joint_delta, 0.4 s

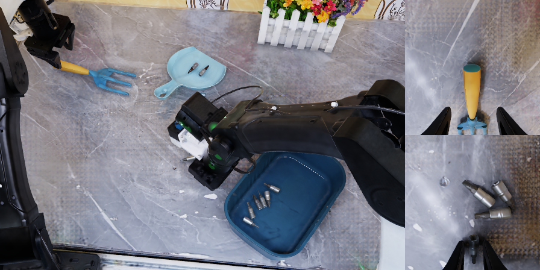R joints 55 112 68 -31 -1 -2, 225 20 15, 13 20 -97, 84 -55 0, 22. L joints 12 141 126 -70 3 -64, 492 403 59, 11 -3 -99, 97 -23 11, 55. Camera -118 -4 726, 52 5 -85, 9 -100 -1

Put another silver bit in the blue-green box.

R501495503494502500478 L500500500500500500501
